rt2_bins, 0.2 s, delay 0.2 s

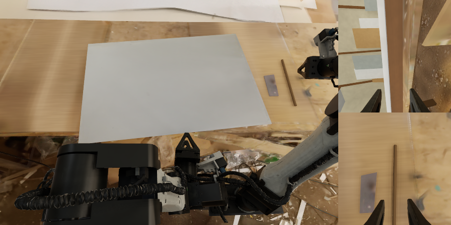R 396 -495 97, 56 -2 -83, -4 -100 -1, 32. L 171 -72 40, 97 -9 -24, -24 1 -97, 40. Camera -26 -1 617, 46 -3 -89, -3 -100 2

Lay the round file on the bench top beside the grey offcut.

0 128 128 128 128 128 128 166 124 125 130 128 128 125 131
